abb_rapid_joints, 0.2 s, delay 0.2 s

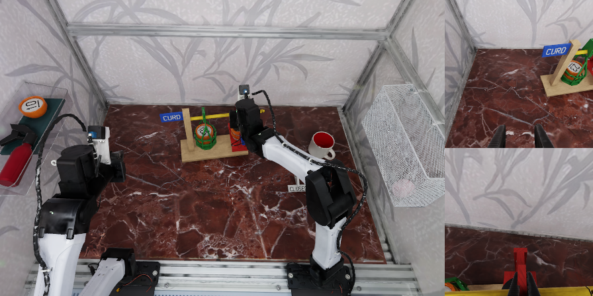R joints 33 112 87 2 23 8, 521 -54 238, 93 11 -35, 13 -99 2, 7. L joints -2 43 64 -50 -1 -1, 246 302 334, 87 0 -49, 0 -100 0, 27. Camera -146 6 945, 57 0 -82, 2 -100 1
T_ROB_R: MoveAbsJ [32.7,111.7,86.8,1.9,23.5,8.0], vmax, fine, tool0;
T_ROB_R: g_MoveTo 7.0;
T_ROB_L: MoveAbsJ [-1.5,43.2,64.2,-50.0,-1.5,-1.5], vmax, fine, tool0;
T_ROB_L: g_MoveTo 27.4;

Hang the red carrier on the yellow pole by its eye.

T_ROB_R: MoveAbsJ [36.4,114.0,90.1,0.8,25.1,9.8], vmax, fine, tool0;
T_ROB_R: g_MoveTo 0.0;
T_ROB_L: g_MoveTo 28.4;
